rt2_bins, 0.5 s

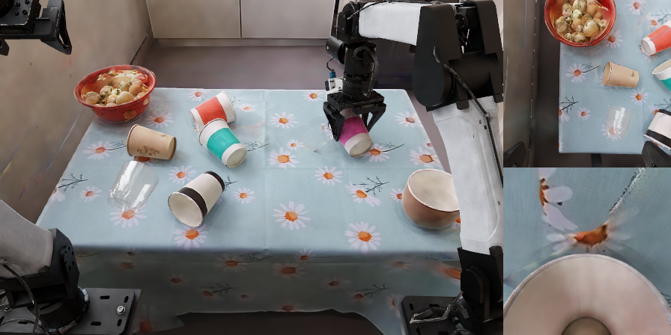R 405 -188 41, -17 -5 -98, 30 -95 -1, 69. L 273 356 307, 47 1 -88, 2 -100 0, 95. Camera -223 9 548, 71 3 -70, 3 -100 -1

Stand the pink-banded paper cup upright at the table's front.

0 115 143 151 147 102 140 72 128 128 128 128 128 128 0
